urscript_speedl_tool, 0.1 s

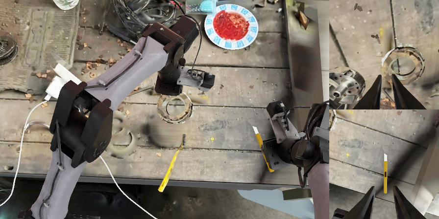R 273 735 170, -9 95 31, 96 0 28, 40. L 29 771 347, 17 98 -3, -19 0 -98, 24. Camera 811, 0 94 35, 100 0 0

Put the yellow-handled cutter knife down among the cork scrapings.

speedl(in_tool([-0.032, 0.003, 0.118, 0.00, 0.00, 0.00]), a=5) # right
rq_move(143) # right
speedl(in_tool([-0.083, 0.057, -0.130, 0.05, 0.02, -0.47]), a=5) # left
rq_move(189) # left
